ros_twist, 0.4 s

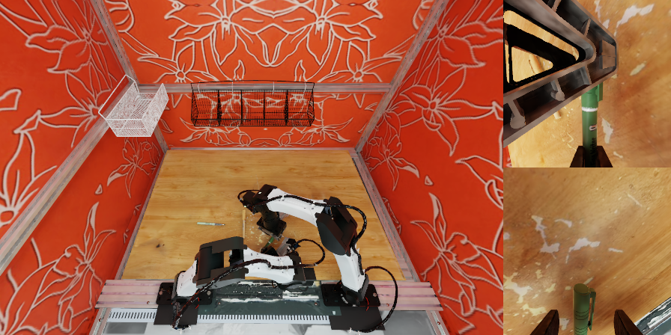R 201 -33 55, -17 -20 -96, -58 -77 26, 45. L 142 8 46, 69 29 -66, -45 -54 -71, 9. Camera -127 53 880, 64 1 -76, 1 -100 -1

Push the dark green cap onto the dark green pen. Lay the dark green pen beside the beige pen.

right_twist: {linear: {x: 0.095, y: -0.067, z: 0.059}, angular: {x: 0.03, y: -0.03, z: -0.02}}
right_gripper: {position: 0.046}
left_twist: {linear: {x: 0.009, y: 0.012, z: 0.013}, angular: {x: -0.07, y: 0.04, z: 0.06}}
left_gripper: {position: 0.000}
